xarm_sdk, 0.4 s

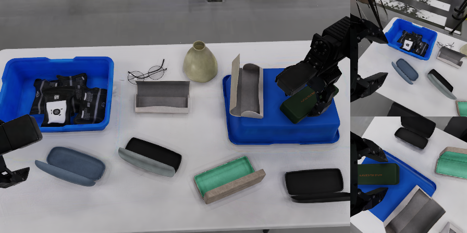R 547 -336 111, -5 -2 -100, 83 55 -5, 74. L 386 333 225, 42 0 -91, -84 -39 -39, 83. Camera 136 7 852, 46 -1 -89, -3 -100 0
right.set_servo_cartesian([547.3, -336.3, 111.0, -176.9, -0.3, 123.4])
right.set_gripper_position(609)
left.set_servo_cartesian([386.1, 332.8, 225.0, -156.8, -9.4, -69.2])
left.set_gripper_position(679)

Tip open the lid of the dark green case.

right.set_servo_cartesian([546.3, -336.6, 109.6, -176.8, -0.4, 123.4])
right.set_gripper_position(443)
left.set_servo_cartesian([386.3, 333.0, 224.9, -156.8, -9.3, -69.3])
left.set_gripper_position(684)
